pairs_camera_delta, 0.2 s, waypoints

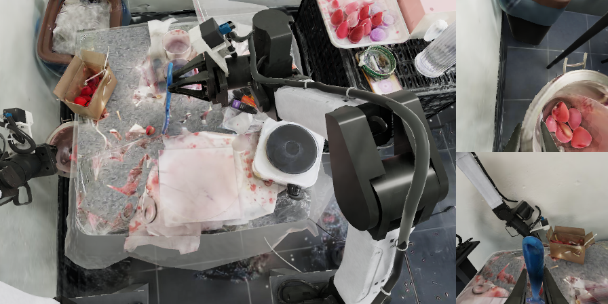R -95 -122 572, -98 17 -6, -18 -87 46, 16. L -416 -3 744, -1 -32 95, 99 -14 -3, 18. Camera 682, 5 -29 -96

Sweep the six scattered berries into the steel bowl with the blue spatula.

R: position x=-30 y=+1 z=+3 rotation rx=-0.3 ry=+0.5 rz=+0.4 grip=-16 | L: position x=+1 y=-1 z=+0 rotation rx=+0.1 ry=-0.1 rz=-0.1 grip=-17
